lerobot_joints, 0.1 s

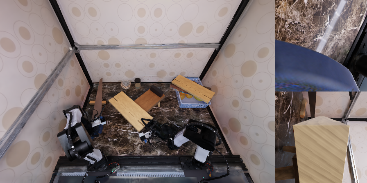R joints 56 104 23 82 5 -90, 243 39 140, 62 78 0, 0 0 100, 19. L joints 30 88 60 -83 13 94, 167 360 103, -17 -39 -90, -84 -42 34, 28. Camera -121 74 891, 65 0 -76, -1 -100 -1
{"right_j1.pos": 56.4, "right_j2.pos": 104.4, "right_j3.pos": 22.6, "right_j4.pos": 82.1, "right_j5.pos": 5.4, "right_j6.pos": -90.5, "right_grip.pos": 20, "left_j1.pos": 30.4, "left_j2.pos": 88.4, "left_j3.pos": 59.6, "left_j4.pos": -82.5, "left_j5.pos": 13.4, "left_j6.pos": 94.4, "left_grip.pos": 30}

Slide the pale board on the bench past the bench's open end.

{"right_j1.pos": 56.5, "right_j2.pos": 104.6, "right_j3.pos": 22.7, "right_j4.pos": 80.9, "right_j5.pos": 5.4, "right_j6.pos": -90.3, "right_grip.pos": 0, "left_j1.pos": 33.2, "left_j2.pos": 90.4, "left_j3.pos": 61.2, "left_j4.pos": -87.5, "left_j5.pos": 5.3, "left_j6.pos": 97.6, "left_grip.pos": 0}
